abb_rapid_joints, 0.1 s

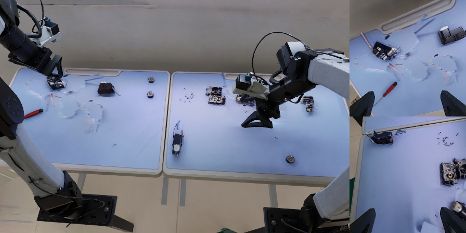R joints 10 101 67 -54 -40 -75, 289 -151 94, -8 63 -77, 99 -3 -13, 91. L joints 22 109 100 -73 5 42, 368 447 156, 16 -2 -99, -34 -94 -4, 92. Camera -79 1 727, 47 7 -88, 8 -100 -4
T_ROB_R: MoveAbsJ [9.7,100.5,66.6,-54.1,-39.6,-74.9], vmax, fine, tool0;
T_ROB_R: g_MoveTo 91.0;
T_ROB_L: MoveAbsJ [22.1,109.2,100.2,-73.0,4.6,41.9], vmax, fine, tool0;
T_ROB_L: g_MoveTo 92.2;

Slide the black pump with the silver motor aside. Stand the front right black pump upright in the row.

T_ROB_R: MoveAbsJ [7.6,105.5,77.3,-61.9,-29.5,-80.5], vmax, fine, tool0;
T_ROB_R: g_MoveTo 92.2;
T_ROB_L: MoveAbsJ [22.8,115.9,106.1,-73.4,1.8,47.9], vmax, fine, tool0;
